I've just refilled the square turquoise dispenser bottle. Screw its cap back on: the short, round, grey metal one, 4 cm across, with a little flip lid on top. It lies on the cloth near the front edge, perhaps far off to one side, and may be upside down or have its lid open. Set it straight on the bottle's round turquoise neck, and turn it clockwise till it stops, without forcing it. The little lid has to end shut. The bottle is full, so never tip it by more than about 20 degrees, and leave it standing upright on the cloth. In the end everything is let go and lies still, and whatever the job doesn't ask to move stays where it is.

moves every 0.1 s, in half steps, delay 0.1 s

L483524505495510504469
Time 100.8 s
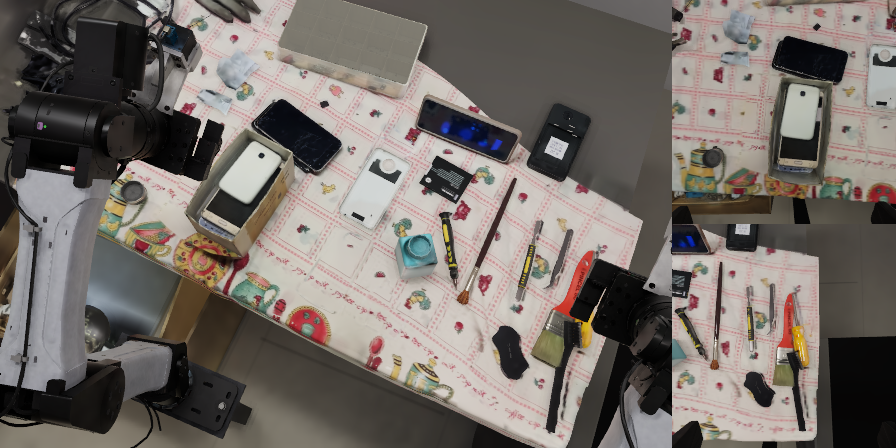C571 R582680291521587544591498459095 L453681343517588544592502461095

L465548510490520508469
L458560512487526511484
L457564517487534511500
L461566520489540511500
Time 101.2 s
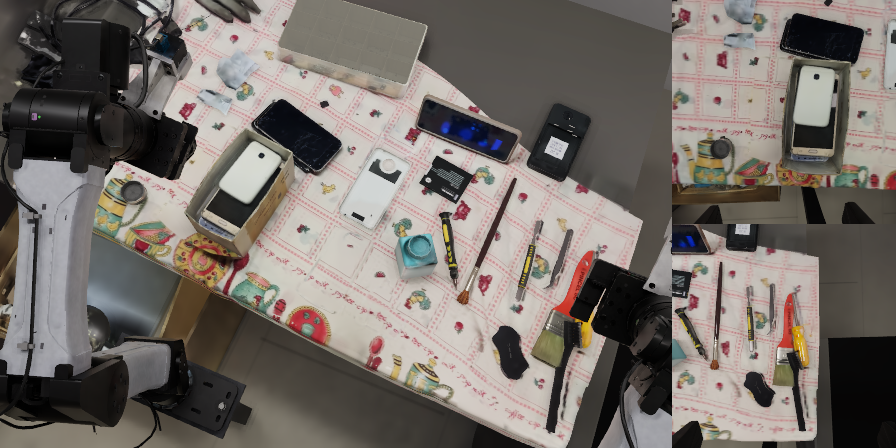C571 R582680291521587544591498459095 L447688343514592537590503456065

L464562518491540510500
L464564518491540510500
L462564519491542510500
L462560517490540508500
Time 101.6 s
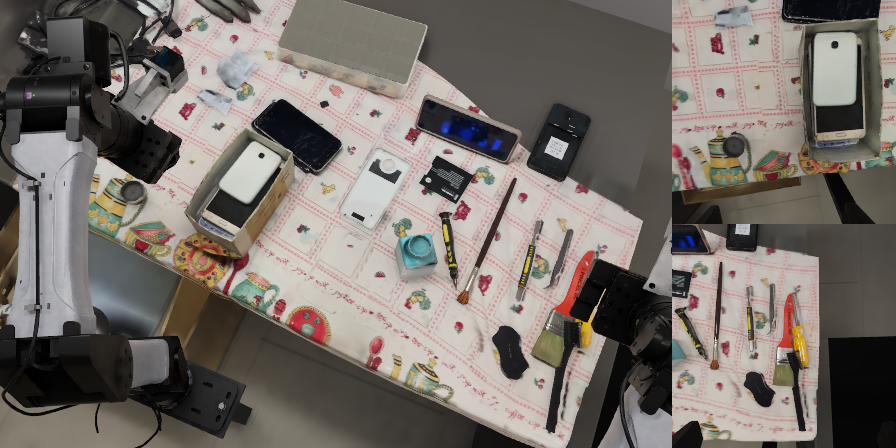C571 R582680291521587544591498459095 L439699346513595527582505443065

L457564517490540508500
L457566517490540508500
L460564514490538508500
L458566514489540511500
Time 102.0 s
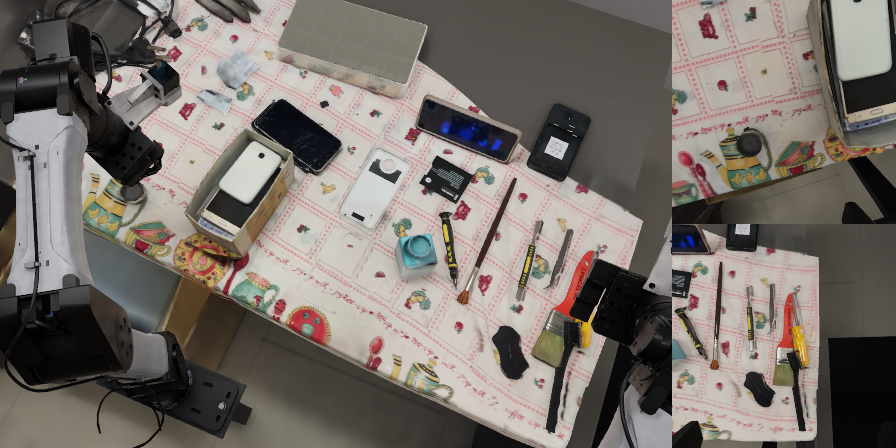C571 R582680291521587544591498459095 L431709348512597519571504430065

L454568514488540513500
L455564511488536513500
L454570508486536514500
L455574507485534512500
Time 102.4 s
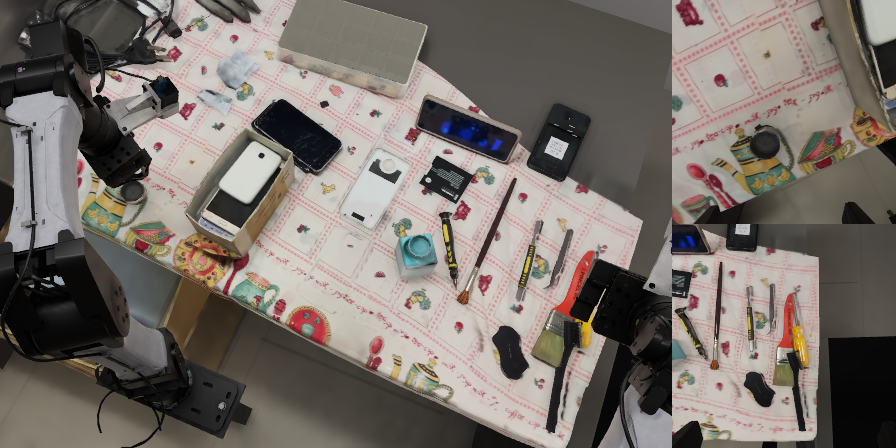C571 R582680291521587544591498459095 L425719351509599511558503419065

L457572504485532512500
L465568503487528511500
L472556500490524508500
L480548497492520507500
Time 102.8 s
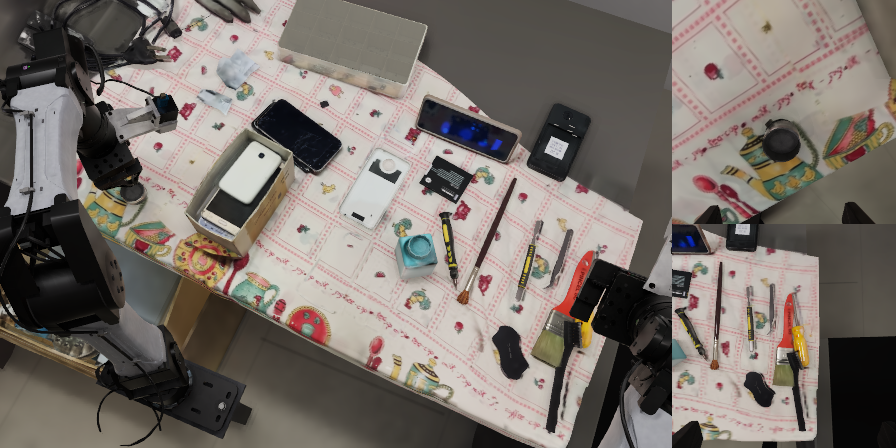C571 R582680291521587544591498459095 L419730353505600505546502411065

L481540497491516506500
L485536495491514504500
L489532494491512504500
L489530489490510502500
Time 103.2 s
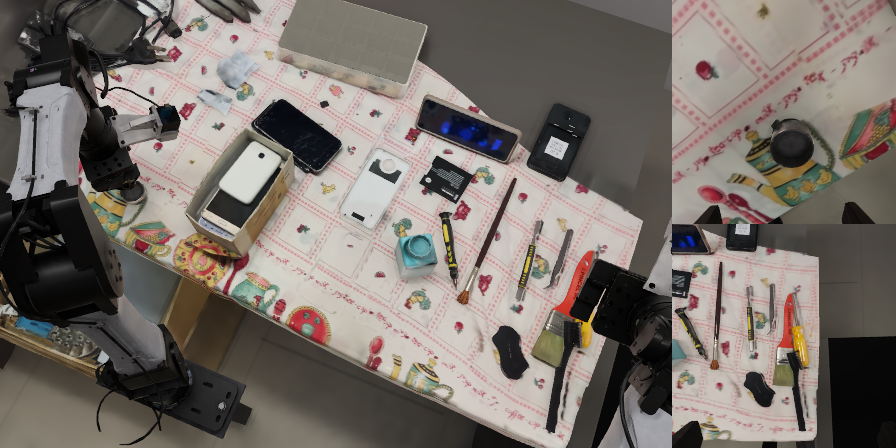C571 R582680291521587544591498459095 L417735354501600503539502408065

L490528487490508502500
L491528488492508501500
L493528488492506501500
L495522487491504499500
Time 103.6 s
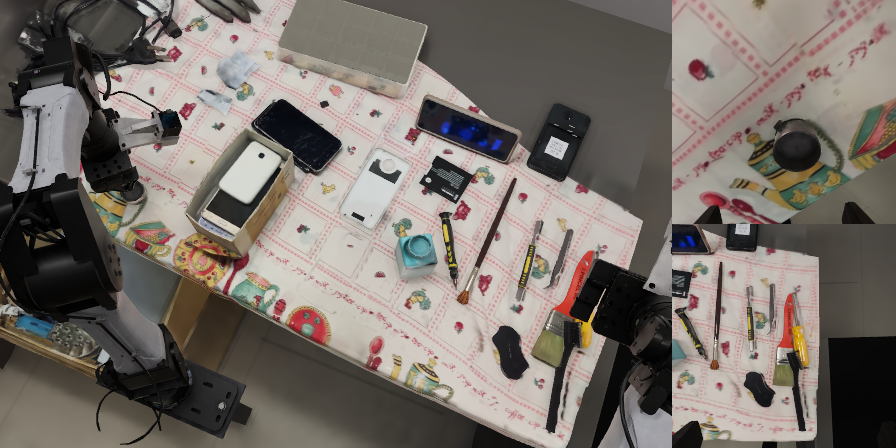C571 R582680291521587544591498459095 L416738354499600502535502406065

L495516487491504499500
L497512486491502499500
L499510486493502498500
L499510486492500497500
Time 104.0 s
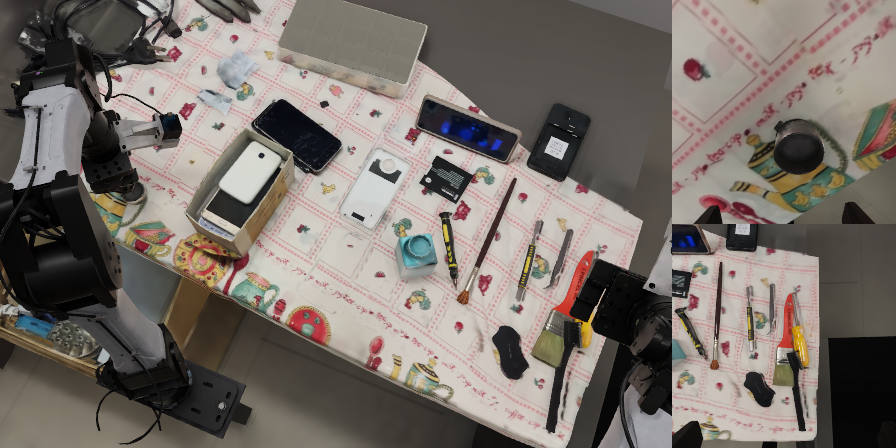C571 R582680291521587544591498459095 L415739355499600501534502406065

L499510486492500497500
L500510485492500497500
L503506486492500497500
L505504490
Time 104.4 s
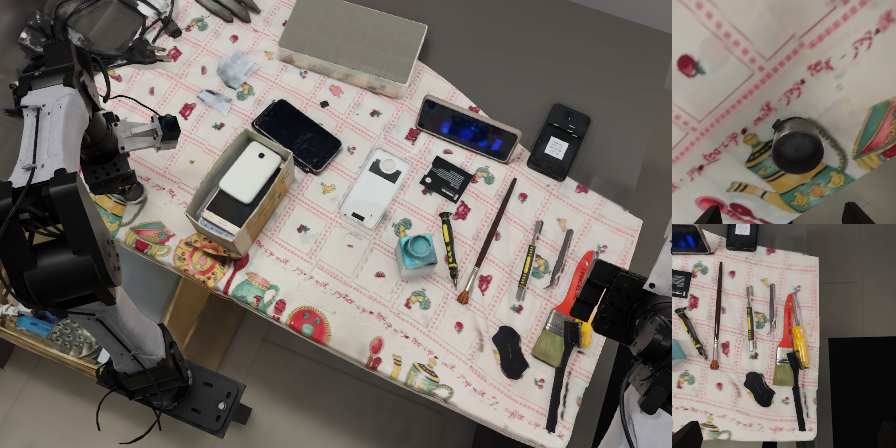C571 R582680291521587544591498459095 L415740354499600500534500406065

L504502494
hold
hold
hold
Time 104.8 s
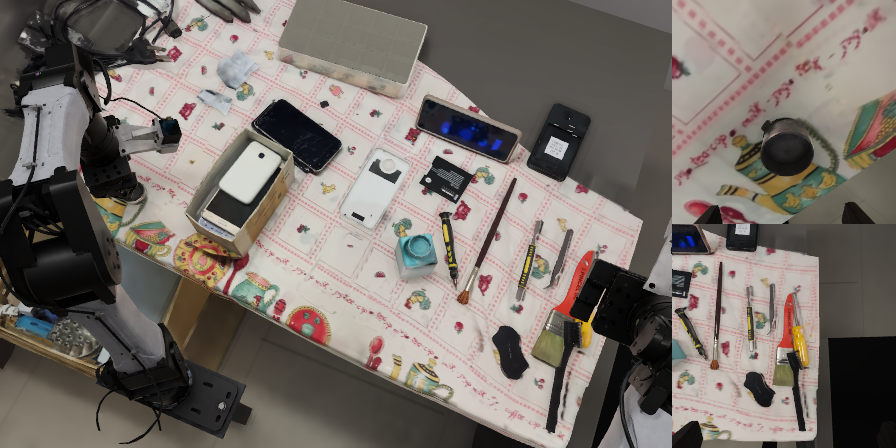C571 R582680291521587544591498459095 L415740353500600497534497406065

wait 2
L500498504
L500498504
L501498504
L500496504
L499496503
L502518499
L504538494
L506540493
L505542496
L501538504
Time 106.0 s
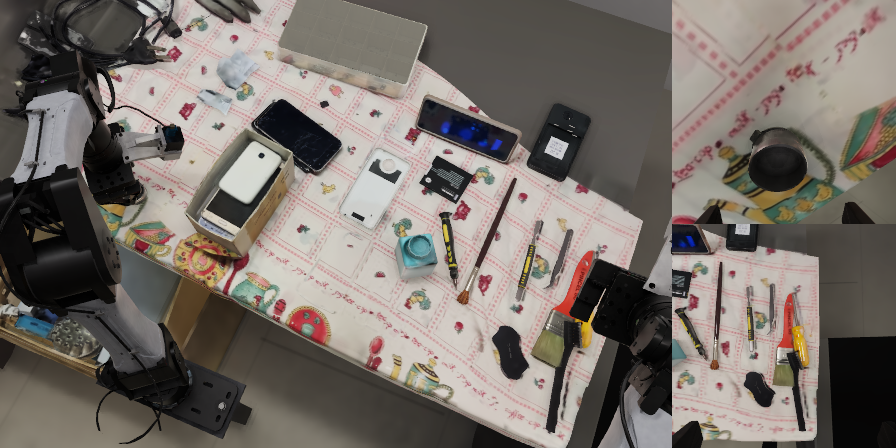C571 R582680291521587544591498459095 L416744351500600496534496406065

L501532504
L503532501
L503530503
L503532501
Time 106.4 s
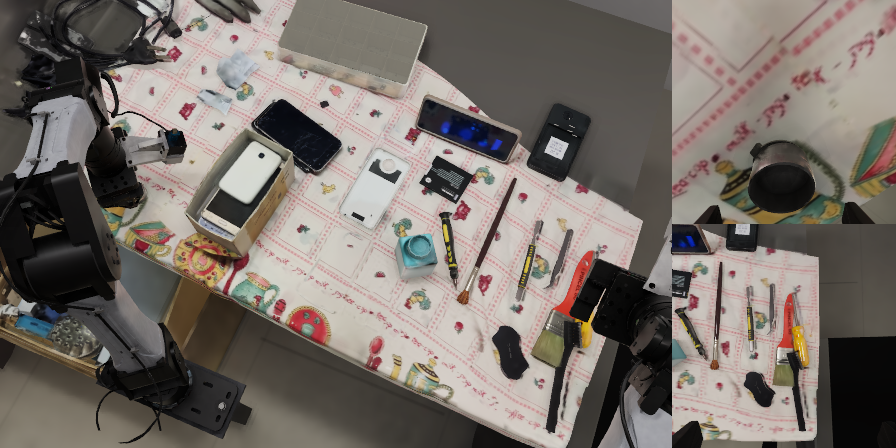C571 R582680291521587544591498459095 L415748352500600497534497406065

L504526499
L504524499
L504524499
L504526499
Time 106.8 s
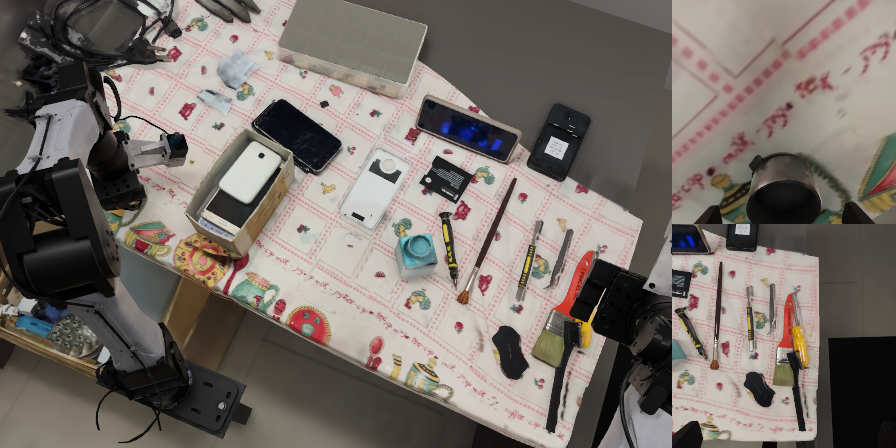C571 R582680291521587544591498459095 L415751352500600497534498406065

L504528499
L504524499
L504518499
L503512497
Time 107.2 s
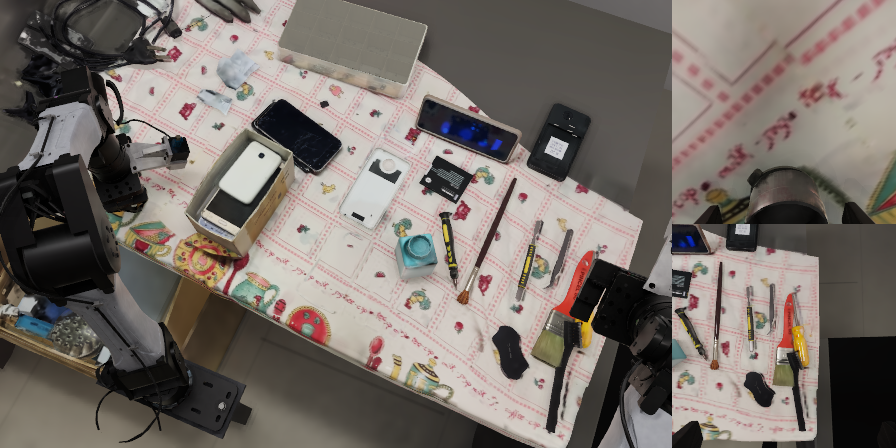C571 R582680291521587544591498459095 L415754352500600497534498406065

L505510496
L504510494
L505508496
L502504499
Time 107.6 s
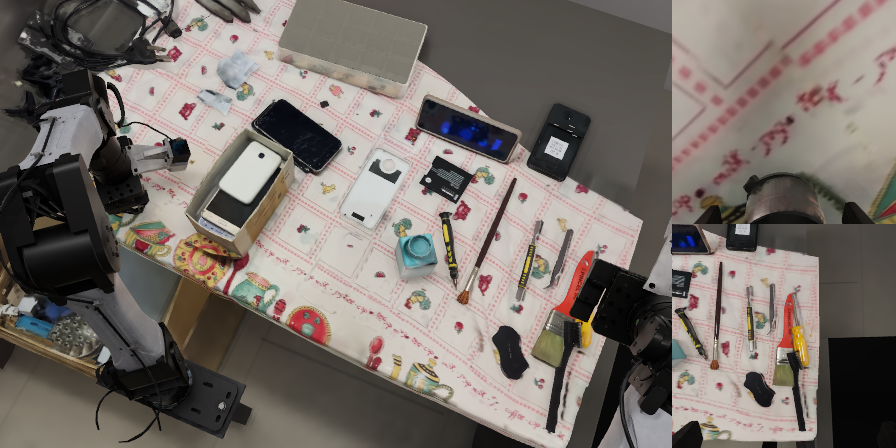C571 R582680291521587544591498459095 L415755351500600497534498406065

hold
hold
hold
hold
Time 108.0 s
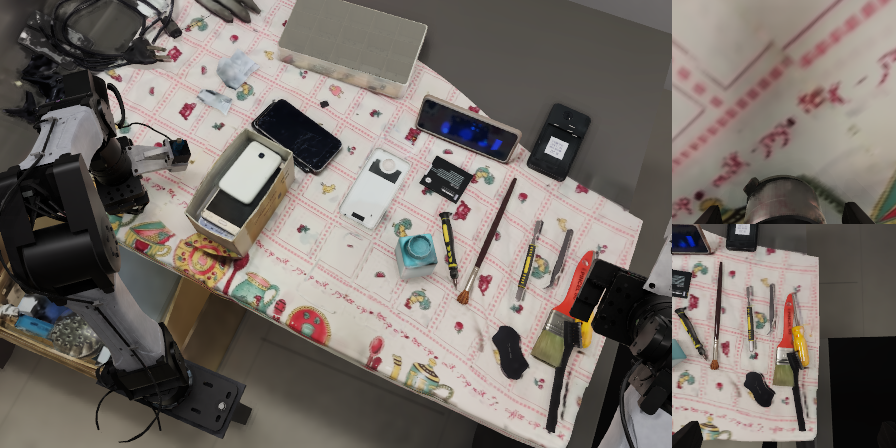C571 R582680291521587544591498459095 L415755352500600498534498406065

L502500499500500500495
L502500499500500500495
L500500500500500500492
L500498500500500500492
L500498500500500500492
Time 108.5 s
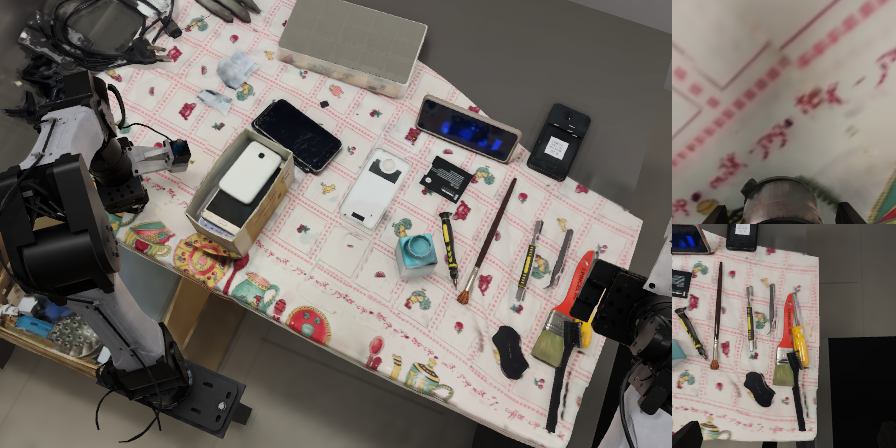C571 R582680291521587544591498459095 L416755351500600498534498406056

L500498500500500500492
L500498500500500500492
L500498500500500500492
L500498500500500500492
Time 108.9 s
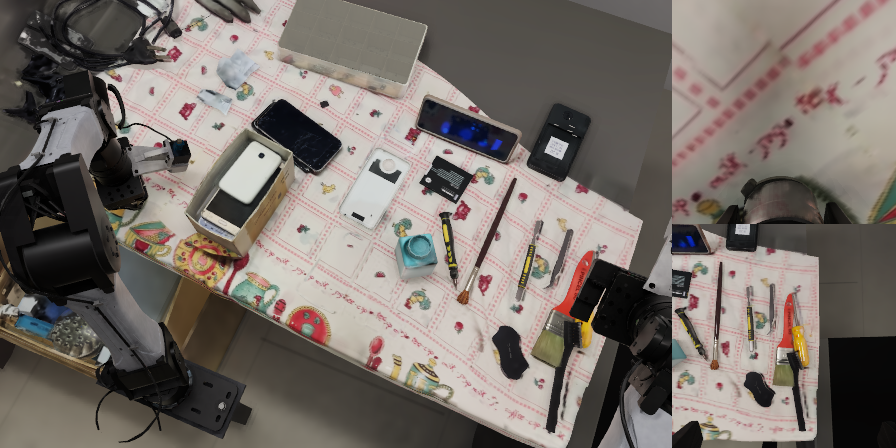C571 R582680291521587544591498459095 L416755351500600498534498406044

L500498500500500500492
L500498500500500500492
L500500500500500500495
L500500500500500500495
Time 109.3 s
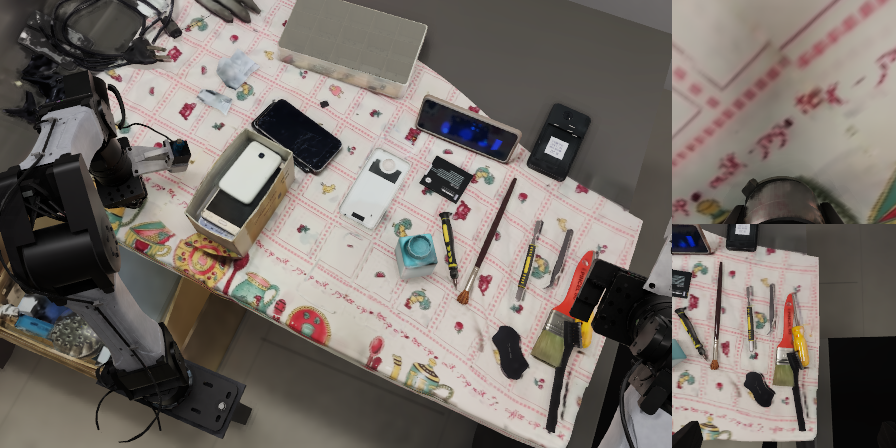C571 R582680291521587544591498459095 L416755351500600498534498406039

R487502501500498506495 L500468500500500500506
R477506503501496514495 L500440500
R465508503504494520492 L499410503
R468508502501496519492 L500416504
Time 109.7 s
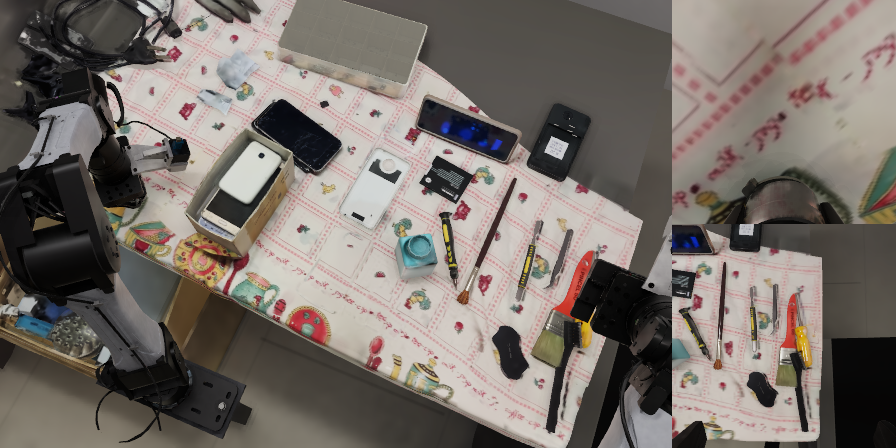C571 R581680292519587545592501460089 L416752351500600496534496406039

R461510500500496522492 L505412502
R457512500501494523492 L514414499502500499500
R451514500500492528492 L518404502
R442516501502490533492 L541414516515496490500
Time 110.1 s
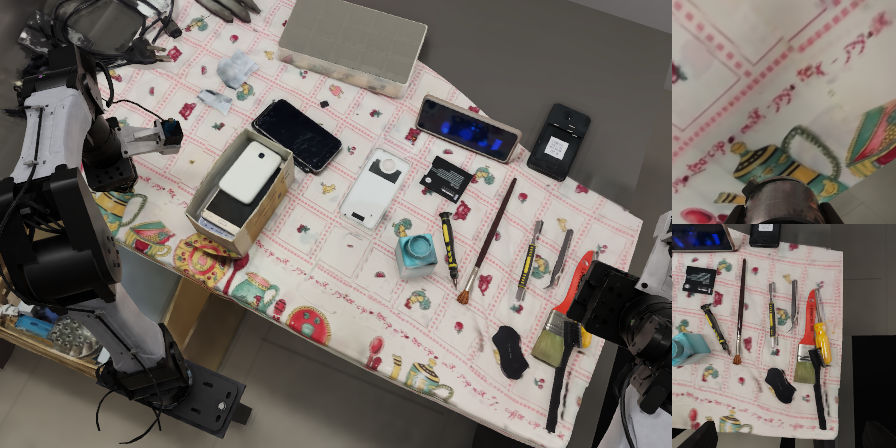C571 R577681292511588547592509462077 L416740353500600498534498406039

R434516500502490538492 L562430527527492481500
R444512501501492530492 L553456520523492482500
R444510499503492529495 L561468530526492479500
R442508499503492529500 L567476540530490477500
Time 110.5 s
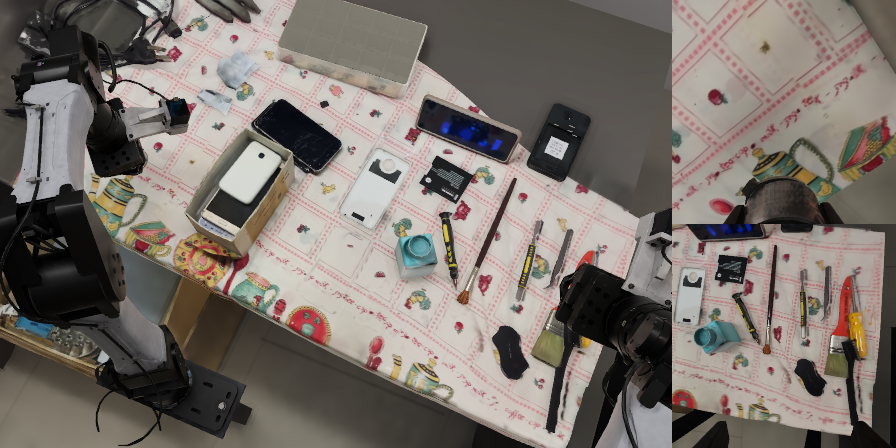C571 R571683293497588548591522465066 L423731356506600507537504407039

R445508498502492527500 L566480541531492479500
R444504499503492529500 L574470546535492475500
R441504498504492531500 L577462547536492471500
R442504495503492529500 L571460545534494472500
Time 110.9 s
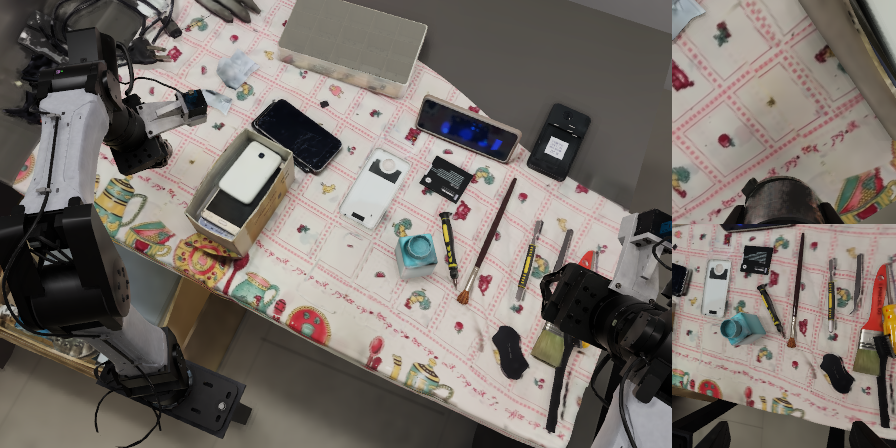C571 R565685294486586549589533468065 L433730359517597517541509409039

R440504496504490531500 L578456545535496469500
R438502496506490532500 L583454542534496467500
R443502497505492530500 L577454536531496469500
R441500498505492530500 L582448532532498466500
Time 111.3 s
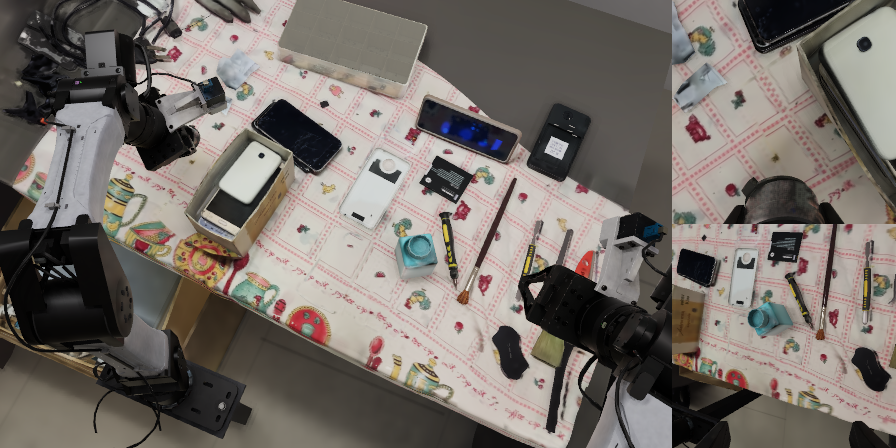C571 R559687294473583549585545471065 L444727363529591528545513412039

R442498499505490530500 L583444530533500463500
R447498502507492528500 L579446525529502465500
R445498502507492529500 L582440522528504463500
R443496503507492529500 L586436517530506460500
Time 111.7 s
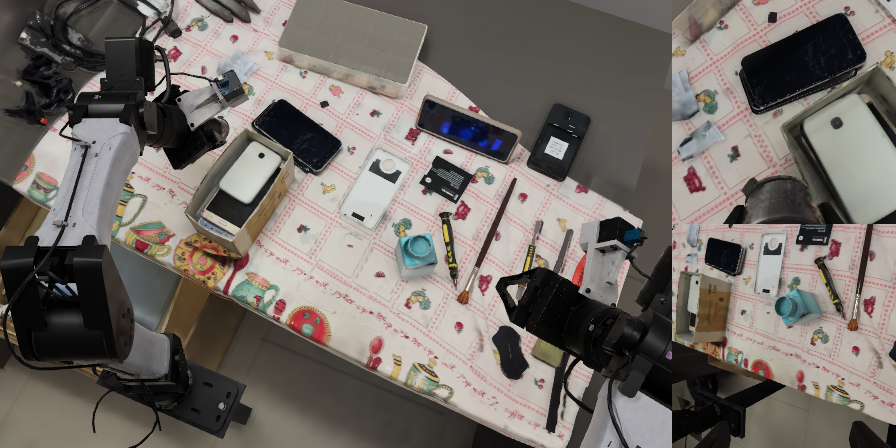C571 R552689294462578549579555474065 L456723365543583536547513413039

R447494502507492528500 L578440512527506464500
R447494502507492529500 L581434504526510462500
R445496502508492531500 L582430502526512457500
R447496502507492529500 L577436498524512463500
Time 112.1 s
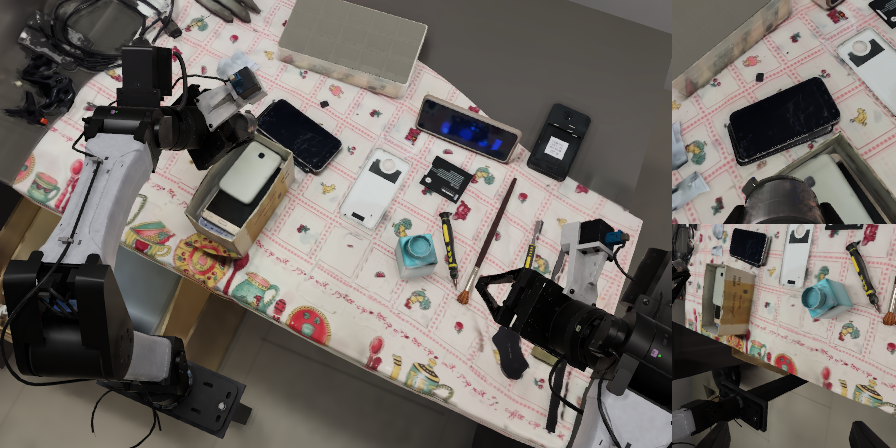C571 R546690295451572549573565477065 L467718364557572539547511412039

R447494502507490529500 L577432489523514461500
R445492502508490531500 L580428484522516459500
R449492503507492529500 L569432484521516461500
R449492501507492529500 L570430475519520462500
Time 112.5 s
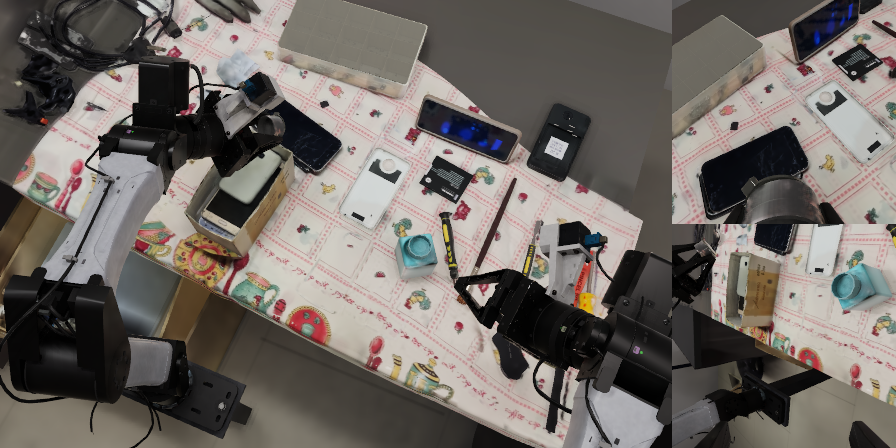C571 R539692295441564548565574481065 L478714360571560538543506410039

R449490503508492531500 L569430468521522460500
R453490501507492529500 L564434466520520464500
R453490501508492531500 L562434456518524463500
R454490503509492533500 L560432450518526463500
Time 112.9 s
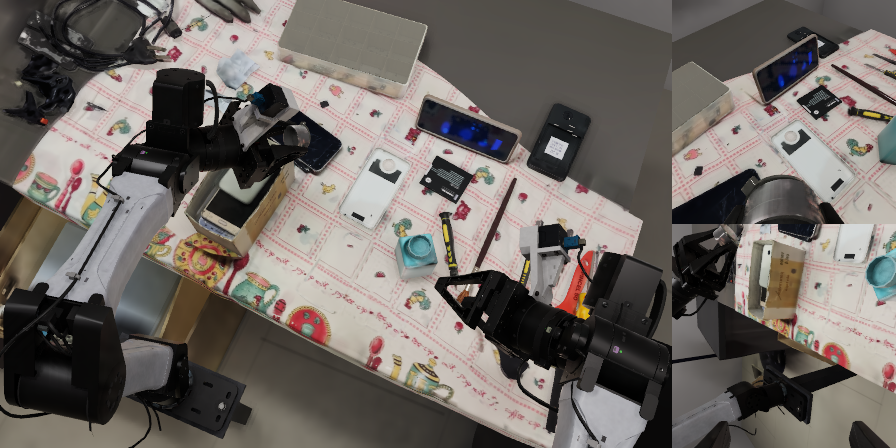C571 R533693296432556548556581484065 L488709354582547532536501407039

R458490502509492529500 L551436454517526467500
R458488502509492529500 L549438444515528466500
R458488502510492530500 L549438438515530466500
R461488500507492529500 L543444440515528468500
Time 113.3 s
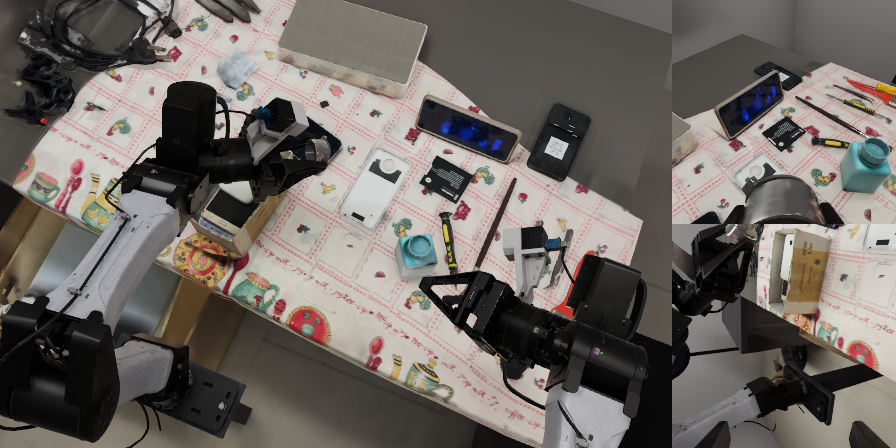C571 R527694296425546547546588487065 L495705345591534522525496403039

R464490501508492531500 L538446433514530469500
R465488503509490533500 L533446427514532471500
R468488502509490529500 L528450429515532473500
R468486502510490530500 L523452422515534473500
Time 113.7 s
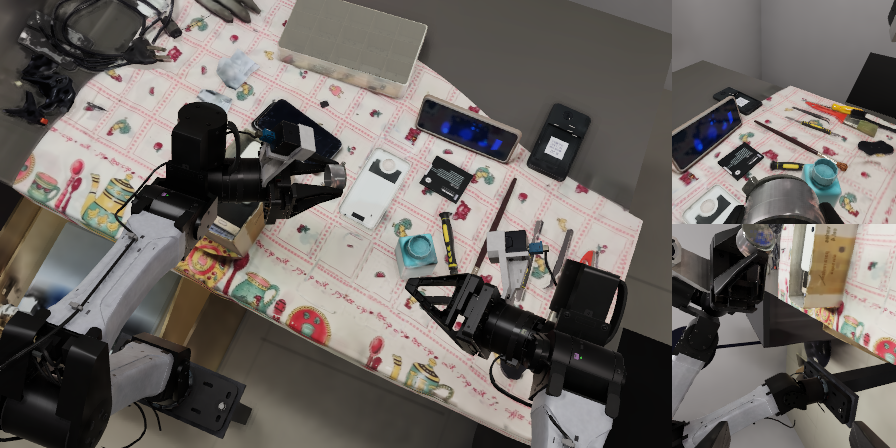C571 R523696296418535545534593488065 L501702334597523508510492401039

R468486502512490530500 L520456419513536473500
R471486498509490529500 L517460422512532476500
R473482502511490528500 L511462418515534477500
R475482503511490528500 L506466418515534479500
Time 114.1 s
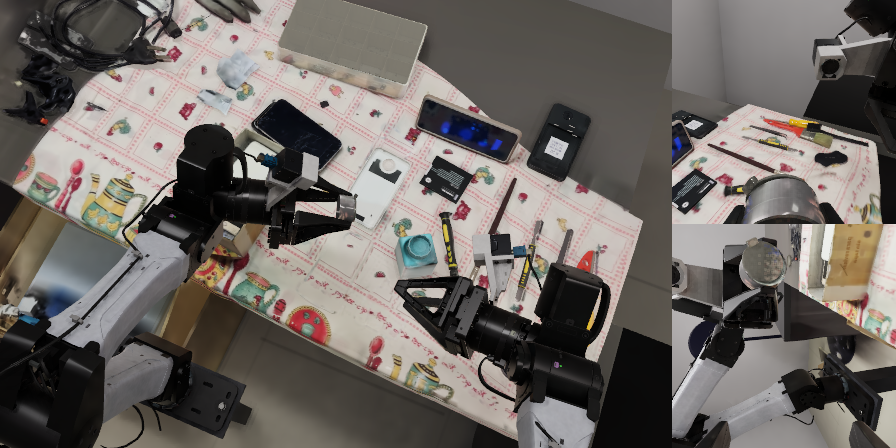C571 R519698297413524544522597490065 L504700322599513492493490401039

R475484501511490528500 L503472419514534481500
R482478503510490520500 L501474442513526484500
R484472504513492516500 L498476451514520486500
R486472503514492514500 L496478457514518486500
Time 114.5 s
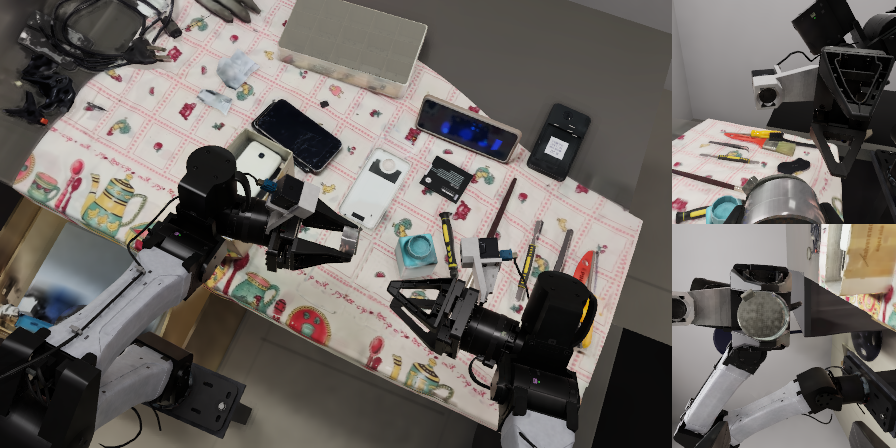C571 R516699297410513542511599491065 L505699312597507477478490403039

R486484497510492513500 L498480456515518488500
R487480499511492511500 L498480462515516488500
R489476500512492508500 L498482468515512488500
R491480499509494507500 L497484471513510490500
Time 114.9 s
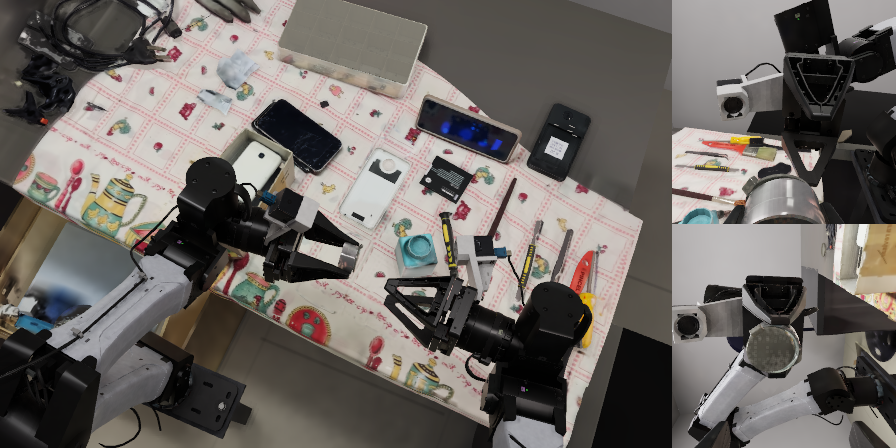C571 R514699298409507541504600494065 L505699306595504469469491405039

R491486499507494506500 L499484475513510490500
R490490497507494506500 L499482477513508490500
R490492497507494506500 L497486477513508490500
R492492497506496504500 L499488481512506491500
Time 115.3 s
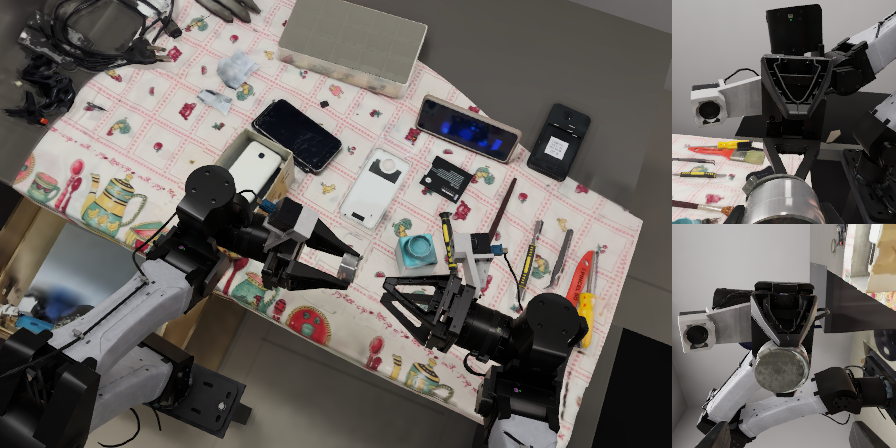C571 R514699298408503540501600495065 L504699303593502464464491407039

R494488496507496502500 L499486486512504491500
R495486498508498499500 L499484492512502491500
R495492498506498500500 L500486496512500493500
R495494498 L501488497512500493500
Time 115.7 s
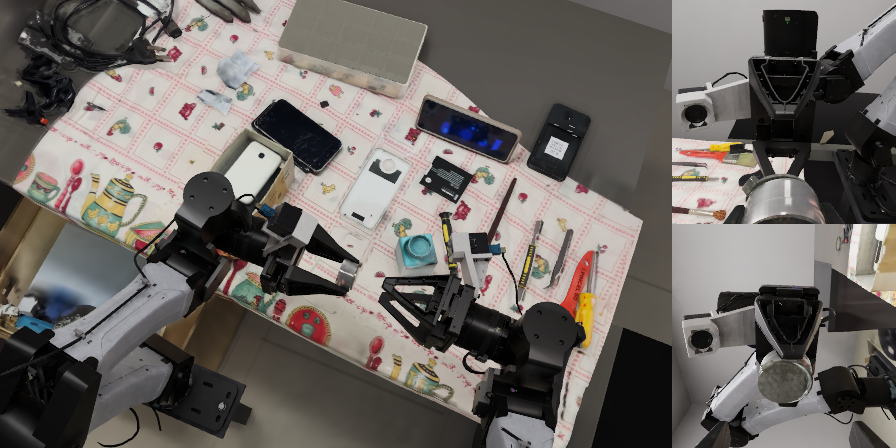C571 R513698298408501539499600496065 L504698301592501462462492408039

R497496499 L501488497510500494500
L499488498510498494500
L500492500509498494500
L500496500506498498500
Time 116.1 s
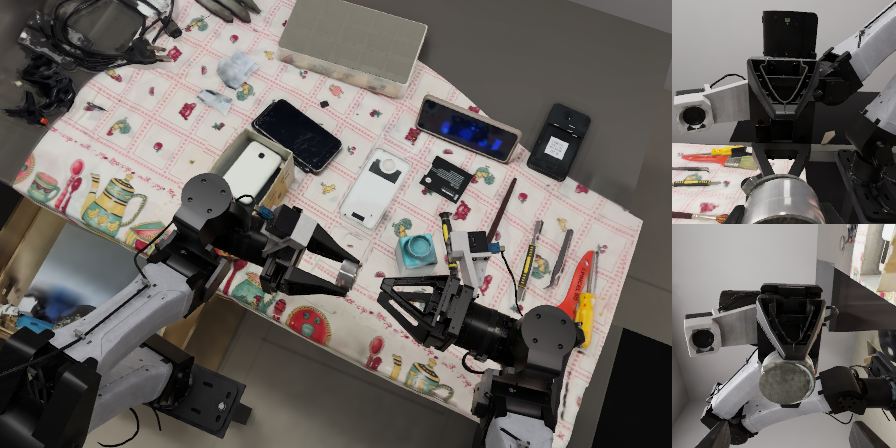C571 R513697297408500538499600498065 L504697301592501461461496408039

hold
hold
hold
hold
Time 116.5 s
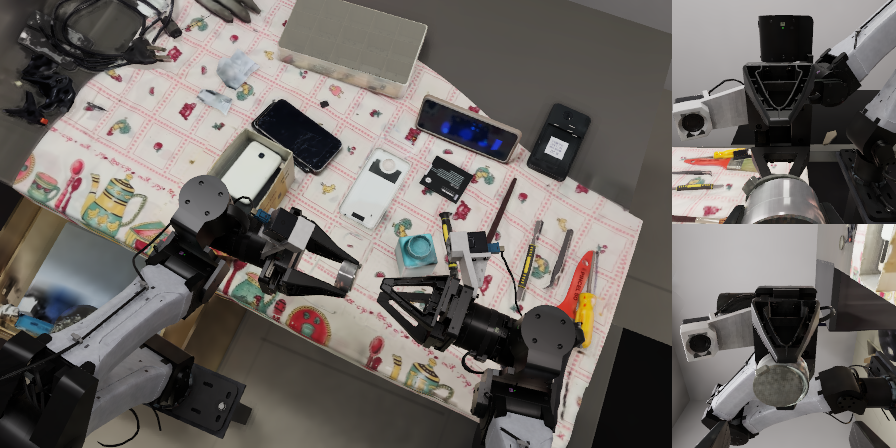C571 R513697297408500538499600498065 L504697300592501461461498408039

hold
hold
hold
L501496502
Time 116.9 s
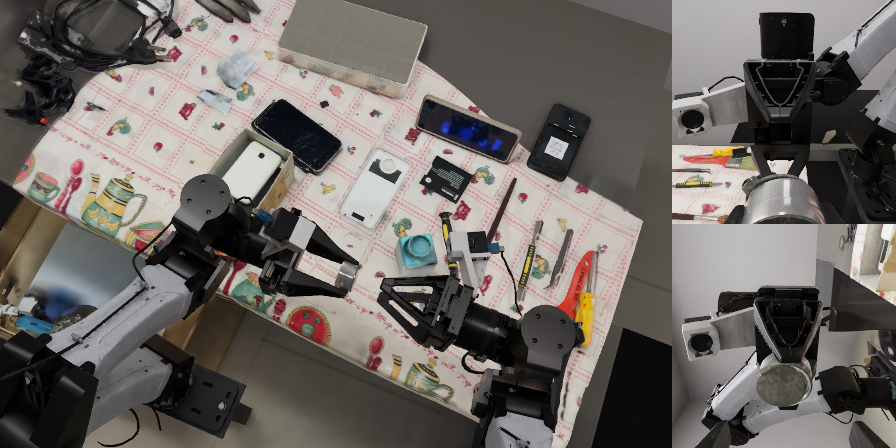C571 R513697297408500538499600498065 L504697300592501461461497408039

L501496502
L501496502
R481500507498500501495 L501496502
R469498514500500500495 L501496502
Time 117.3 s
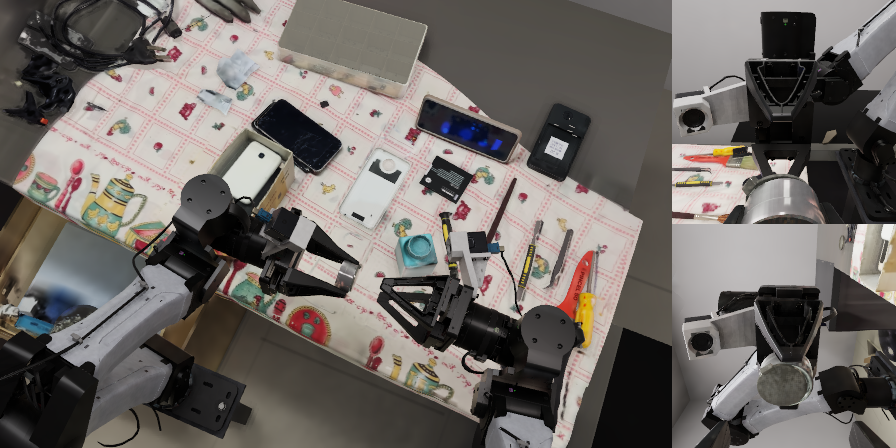C571 R512697297407500538499600498064 L504698300592501462462496408039

R464496518 L501496502
R473492524502506499500
R480486525504508499500
R484484526506508498500
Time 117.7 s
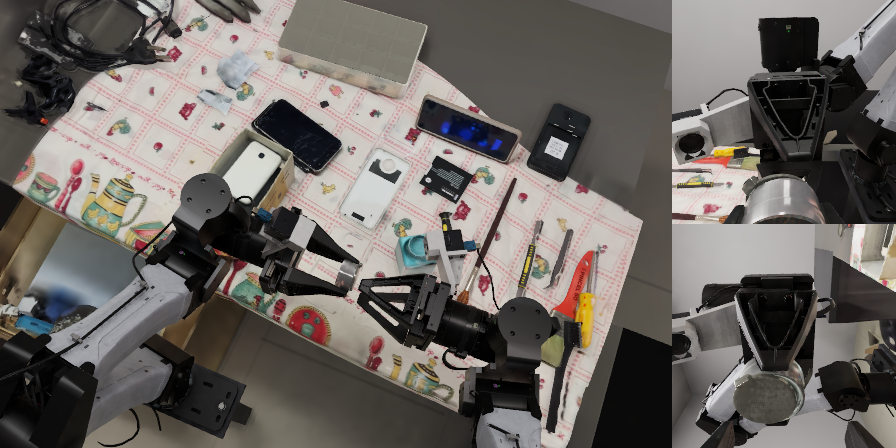C571 R506699298406501534499600495060 L504697301592501462462497408039

R492482524506508500500
R494482524508508499500
R490482523508506499500
R485482523506506500500
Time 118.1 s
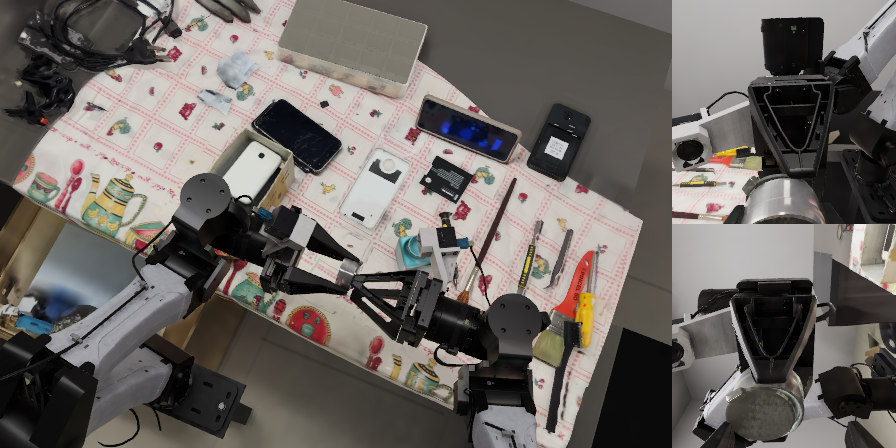C571 R504699299407501536500600495060 L504697301593501463463497407039

R480482521506504500500 L500500494
R481482518506504500500 L501500491
R484482515 L502500488
R485482512 L503500486500506500500
